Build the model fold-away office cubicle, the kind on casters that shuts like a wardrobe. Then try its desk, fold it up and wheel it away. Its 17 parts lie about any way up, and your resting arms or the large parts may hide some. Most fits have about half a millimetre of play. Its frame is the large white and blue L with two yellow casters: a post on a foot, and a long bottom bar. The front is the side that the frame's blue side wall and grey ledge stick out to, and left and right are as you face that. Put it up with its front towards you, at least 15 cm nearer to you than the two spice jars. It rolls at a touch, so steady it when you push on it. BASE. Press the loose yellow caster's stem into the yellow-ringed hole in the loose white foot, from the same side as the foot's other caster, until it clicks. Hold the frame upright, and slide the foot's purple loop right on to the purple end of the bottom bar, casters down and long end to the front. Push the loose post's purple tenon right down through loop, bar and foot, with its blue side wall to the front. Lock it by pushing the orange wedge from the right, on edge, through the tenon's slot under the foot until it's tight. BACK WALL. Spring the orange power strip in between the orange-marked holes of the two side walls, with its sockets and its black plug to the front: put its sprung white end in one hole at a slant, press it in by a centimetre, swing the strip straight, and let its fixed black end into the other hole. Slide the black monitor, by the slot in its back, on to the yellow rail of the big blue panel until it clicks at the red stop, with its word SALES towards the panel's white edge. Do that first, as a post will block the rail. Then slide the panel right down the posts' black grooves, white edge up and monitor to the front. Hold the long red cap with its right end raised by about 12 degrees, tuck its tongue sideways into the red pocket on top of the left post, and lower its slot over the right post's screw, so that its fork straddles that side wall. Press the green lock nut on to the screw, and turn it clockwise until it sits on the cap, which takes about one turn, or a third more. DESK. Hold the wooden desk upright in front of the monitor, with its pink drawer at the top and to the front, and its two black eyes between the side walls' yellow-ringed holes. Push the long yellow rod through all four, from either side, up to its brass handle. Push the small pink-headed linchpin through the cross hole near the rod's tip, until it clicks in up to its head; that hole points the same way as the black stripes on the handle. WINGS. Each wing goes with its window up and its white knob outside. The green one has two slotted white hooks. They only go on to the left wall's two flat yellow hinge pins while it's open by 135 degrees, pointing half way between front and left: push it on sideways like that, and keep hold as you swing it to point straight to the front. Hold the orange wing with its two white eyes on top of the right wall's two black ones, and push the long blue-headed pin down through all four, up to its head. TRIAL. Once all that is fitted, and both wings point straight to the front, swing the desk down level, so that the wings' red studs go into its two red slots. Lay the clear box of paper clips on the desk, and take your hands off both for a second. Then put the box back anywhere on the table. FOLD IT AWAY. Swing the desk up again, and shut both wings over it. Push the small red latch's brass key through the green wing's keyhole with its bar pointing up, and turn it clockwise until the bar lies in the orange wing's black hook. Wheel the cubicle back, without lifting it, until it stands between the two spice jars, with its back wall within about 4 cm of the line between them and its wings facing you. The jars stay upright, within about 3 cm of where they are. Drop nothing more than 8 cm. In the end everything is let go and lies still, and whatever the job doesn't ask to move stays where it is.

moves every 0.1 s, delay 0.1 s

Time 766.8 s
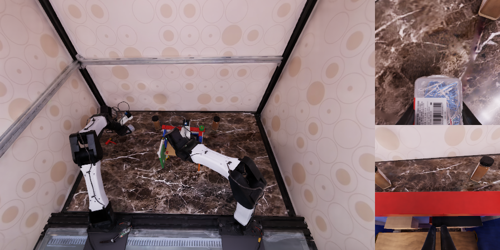C551 R493677374508557582599501490005 L395712411536584540575500433049

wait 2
R499496495
R499492491
R499488487
R500483486
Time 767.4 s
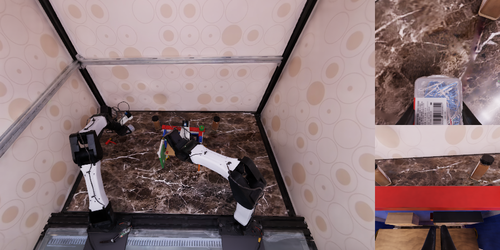C551 R493678372508558581600500491005 L395712411536584540575500433049

R502483491
R502485496
R502489500
R501490501
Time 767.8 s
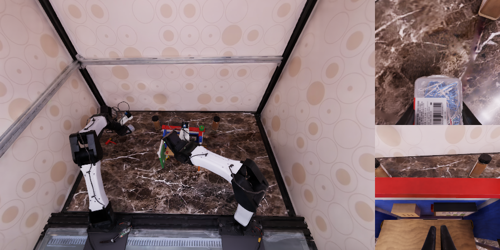C551 R493676369508558581600499491005 L395712411536584540575500433049

R500489502502501502500
R500489502502500502500
R500489502502500502500
R499489502502500502500
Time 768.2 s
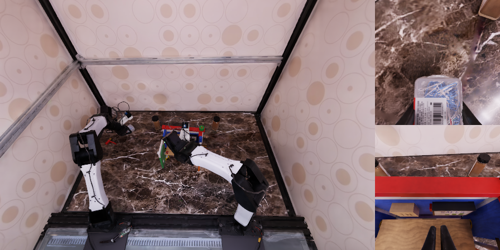C551 R493676369508558581600499491005 L395712411536584540575500433049

R499492502
R499496502
hold
R501503500505501499540
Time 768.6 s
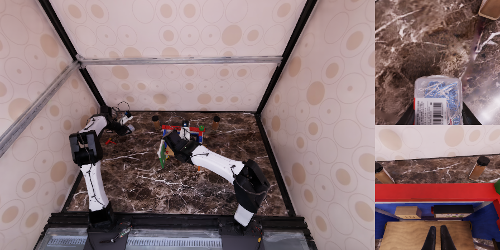C551 R493673370507557582600501490005 L395712411536584540575500433049

R502505499509502499540
R503509498513503498540
R503511497514503497535
R502509499516503497526
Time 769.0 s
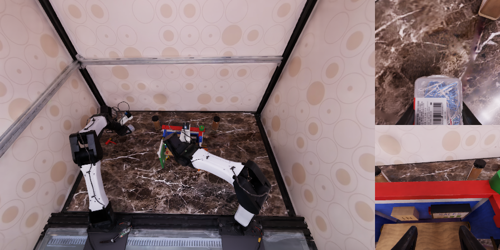C551 R494676369510549586599500488069 L395712411536584540575500433049

R502505500517503498509
R502503500517503499500
R502502499518503499500
R502503499518503499500
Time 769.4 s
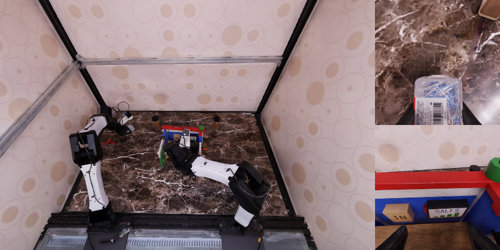C551 R495678368514535592599499485078 L395712411536584540575500433049

R502505499518503498500
R502507499517503498500
R501510499516504497500
R500509499511502498500
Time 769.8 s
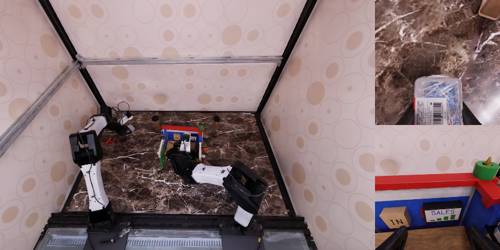C551 R496679368518519597598500482078 L395712411536584540575500433049

R500506502508501499500
R501505504506500499500
R502509505504500498500
R502514503501500497500
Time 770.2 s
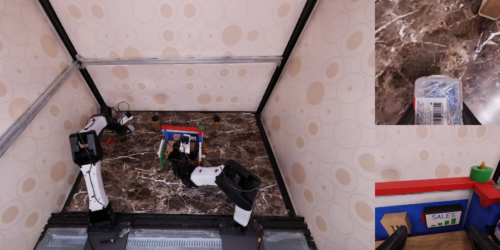C551 R496677369519511598598503481078 L395712411536584540575500433049

R502515501500500497500
R503514501499500497500
R503515501498499496500
R503517500498499496500
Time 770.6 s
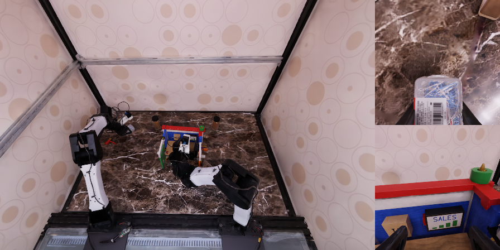C551 R496677369519509598598504480078 L395712411536584540575500433049

R503517500498499496500
R502515501498499497500
R501509501
R499503501
